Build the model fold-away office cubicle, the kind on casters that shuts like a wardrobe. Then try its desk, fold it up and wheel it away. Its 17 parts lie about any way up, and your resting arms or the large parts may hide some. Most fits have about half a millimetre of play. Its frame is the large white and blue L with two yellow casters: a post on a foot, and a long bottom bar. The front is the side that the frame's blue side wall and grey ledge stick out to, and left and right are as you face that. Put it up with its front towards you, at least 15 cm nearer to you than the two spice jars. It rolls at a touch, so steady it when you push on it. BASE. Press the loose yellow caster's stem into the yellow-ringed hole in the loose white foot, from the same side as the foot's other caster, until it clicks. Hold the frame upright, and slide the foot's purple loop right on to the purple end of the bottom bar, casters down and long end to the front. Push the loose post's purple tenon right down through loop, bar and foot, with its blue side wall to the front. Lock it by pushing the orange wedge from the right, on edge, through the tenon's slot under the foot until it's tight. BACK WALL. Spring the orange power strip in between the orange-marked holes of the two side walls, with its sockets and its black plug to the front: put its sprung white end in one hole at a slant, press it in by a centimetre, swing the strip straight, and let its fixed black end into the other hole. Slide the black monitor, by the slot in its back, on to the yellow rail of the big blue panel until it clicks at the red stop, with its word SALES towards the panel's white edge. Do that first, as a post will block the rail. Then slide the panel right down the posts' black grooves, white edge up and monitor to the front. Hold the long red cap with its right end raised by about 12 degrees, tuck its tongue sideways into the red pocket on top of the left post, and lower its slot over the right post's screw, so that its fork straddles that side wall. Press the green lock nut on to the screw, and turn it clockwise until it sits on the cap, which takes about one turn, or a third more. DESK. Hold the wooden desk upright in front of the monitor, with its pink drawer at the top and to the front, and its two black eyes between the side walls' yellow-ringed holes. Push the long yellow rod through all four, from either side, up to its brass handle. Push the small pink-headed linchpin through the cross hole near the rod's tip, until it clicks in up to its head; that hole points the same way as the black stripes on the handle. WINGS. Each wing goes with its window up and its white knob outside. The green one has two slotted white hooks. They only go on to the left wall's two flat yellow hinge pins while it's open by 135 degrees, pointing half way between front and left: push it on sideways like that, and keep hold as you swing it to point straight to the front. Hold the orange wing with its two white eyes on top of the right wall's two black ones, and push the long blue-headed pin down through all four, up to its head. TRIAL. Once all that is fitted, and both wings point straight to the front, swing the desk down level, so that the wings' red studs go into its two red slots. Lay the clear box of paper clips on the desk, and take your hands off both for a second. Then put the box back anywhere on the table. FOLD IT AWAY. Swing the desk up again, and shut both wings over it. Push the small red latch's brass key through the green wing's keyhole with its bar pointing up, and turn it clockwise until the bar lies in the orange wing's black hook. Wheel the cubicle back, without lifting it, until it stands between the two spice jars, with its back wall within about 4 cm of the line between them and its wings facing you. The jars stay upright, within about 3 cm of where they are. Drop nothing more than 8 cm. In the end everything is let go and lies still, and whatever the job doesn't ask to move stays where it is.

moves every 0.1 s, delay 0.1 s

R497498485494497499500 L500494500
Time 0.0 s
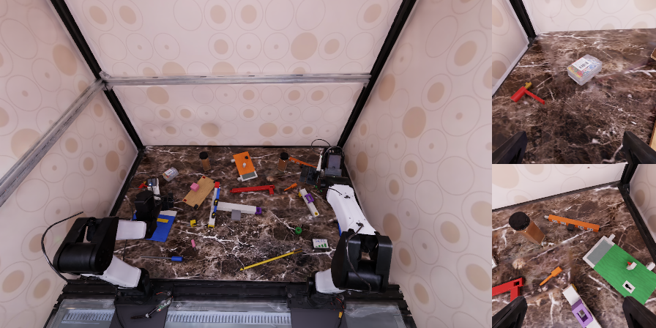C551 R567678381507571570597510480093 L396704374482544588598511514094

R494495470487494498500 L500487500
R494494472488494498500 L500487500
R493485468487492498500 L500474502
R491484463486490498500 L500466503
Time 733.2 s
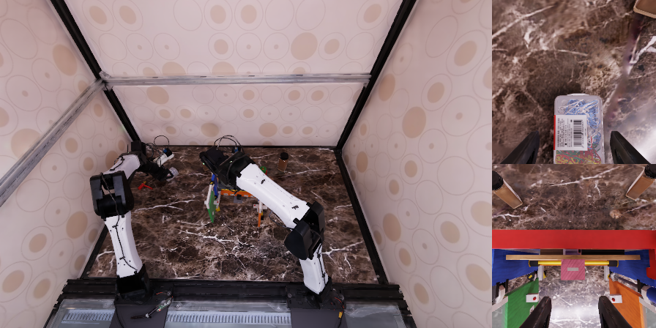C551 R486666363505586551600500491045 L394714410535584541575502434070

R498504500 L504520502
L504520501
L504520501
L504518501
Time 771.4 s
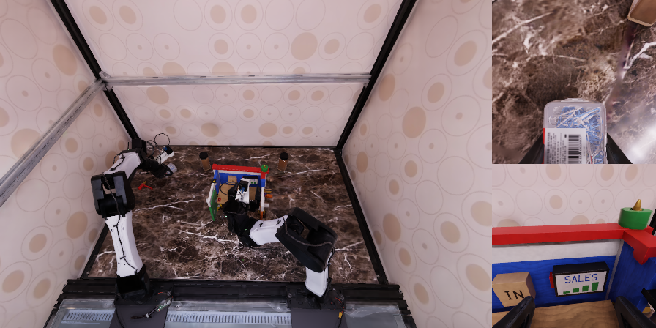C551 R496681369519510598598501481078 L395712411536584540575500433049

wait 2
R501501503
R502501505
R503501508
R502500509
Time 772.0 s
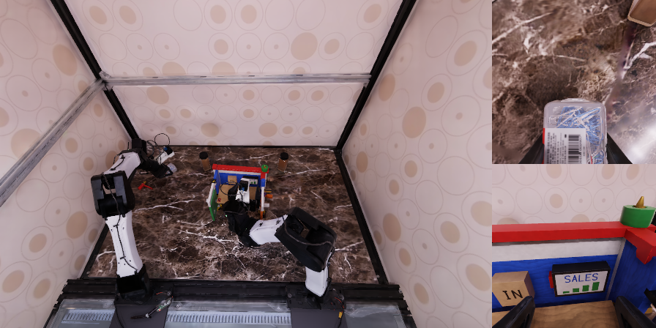C551 R497682370519511598598500481078 L395712411536584540575500433049

R500499507
R499498507501500500500
R499497508
R499495507
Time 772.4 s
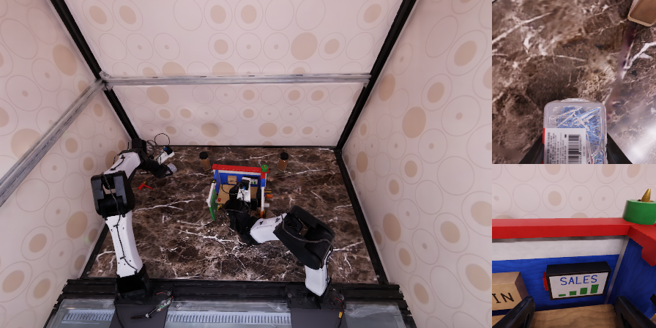C551 R498683372519511598598499481078 L395712411536584540575500433049

R500496508
R500496510
R499496509
R499496508
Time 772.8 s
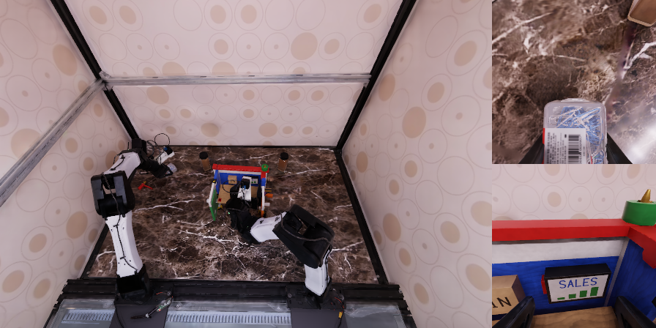C551 R499683373519510598598499481078 L395712411536584540575500433049

R497496505
R497497504
R497497504
R497496504
R497497503
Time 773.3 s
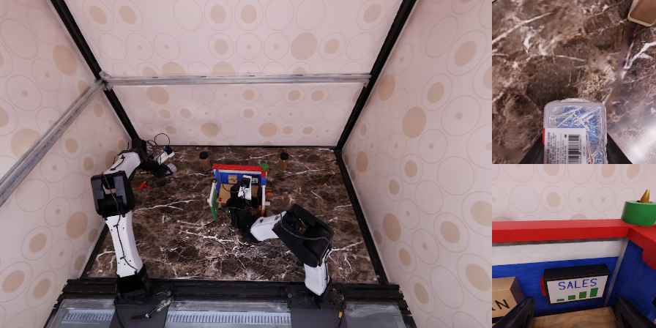C551 R499683374519510598598499481078 L395712411536584540575500433049

R498497502
R499498500
R499498500
hold
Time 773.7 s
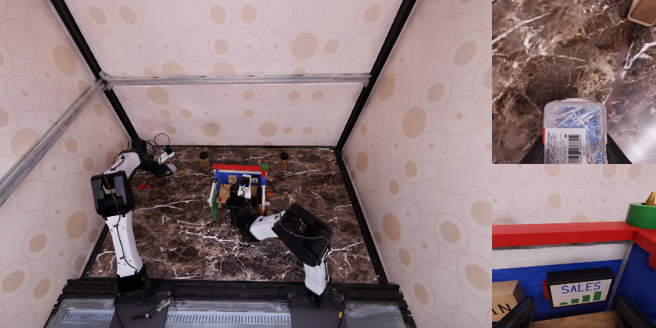C551 R498682375519510598598500481078 L395712411536584540575500433049

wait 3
R501499501
R501499502
R501498503
R502498504
R502499505
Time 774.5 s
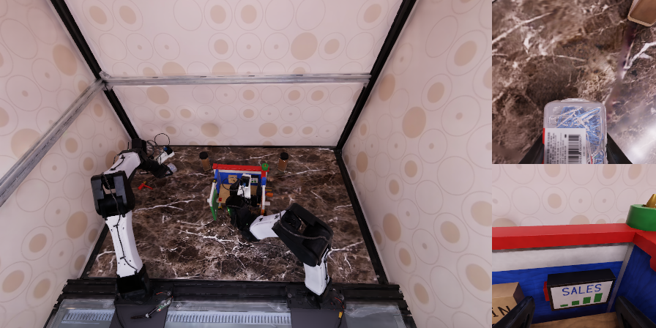C551 R498682375519510598598500481078 L395712411536584540575500433049

R501499505501499500500
R500499505
R500500505
R500499506
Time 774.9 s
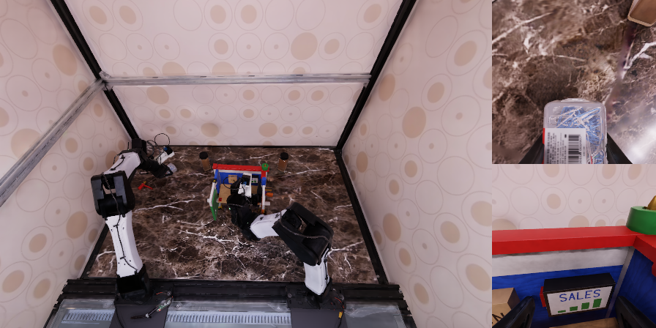C551 R499682376519510598598499481078 L395712411536584540575500433049

R500498506
R500498505
R500498503
R500498502
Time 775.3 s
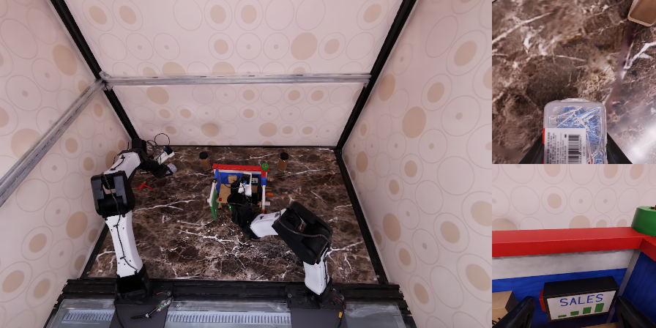C551 R499682377519510598598499481078 L395712411536584540575500433049

R500498502
R500498502
R500498502
hold
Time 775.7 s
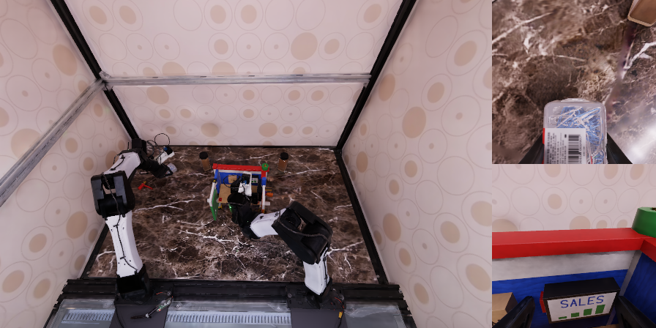C551 R498682378519510598598500481078 L395712411536584540575500433049

hold
hold
hold
hold
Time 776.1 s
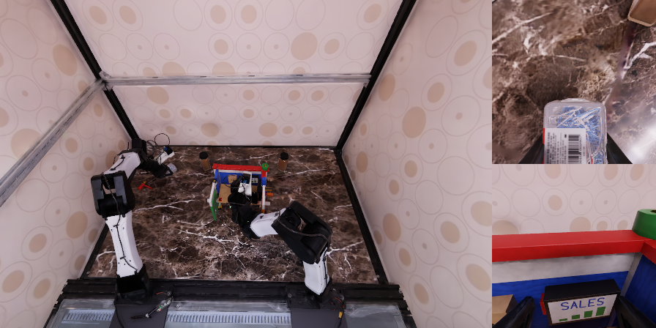C551 R498681378518509598598500482078 L395712411536584540575500433049

R500501500500500500495
R500501500500499500495
R500500500500499500495
R500501500499499500495
R500501500499499500495
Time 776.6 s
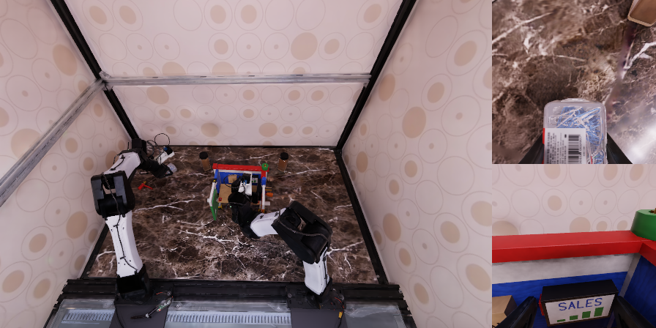C551 R499681378519509598598500481072 L395712411536584540575500433049

R499501499500498500495
R499501499500498500495
R499501499500498500495
R499501499500498500495
